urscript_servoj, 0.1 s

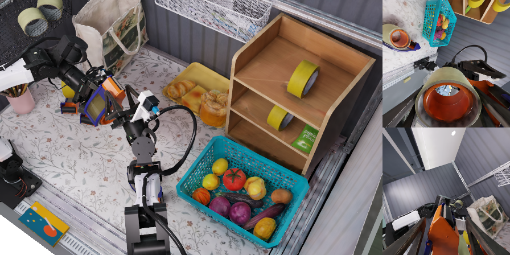R joints 40 74 38 68 -20 43, 256 -18 395, 40 76 51, 88 -16 -45, 71. L joints -24 80 79 -43 62 -70, 241 32 314, -5 -94 -34, 35 -34 88, 85. Camera -249 -593 1248, 49 33 -81, 55 -83 -1
servoj([0.6952, 1.2973, 0.6692, 1.1844, -0.3442, 0.7430]) # right
rq_move(53) # right
servoj([-0.4182, 1.4048, 1.3735, -0.7567, 1.0904, -1.2237]) # left
rq_move(13) # left

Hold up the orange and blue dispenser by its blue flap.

servoj([0.6949, 1.2961, 0.6639, 1.1926, -0.3485, 0.7439]) # right
rq_move(51) # right
servoj([-0.4182, 1.4048, 1.3735, -0.7581, 1.0887, -1.2237]) # left
rq_move(24) # left
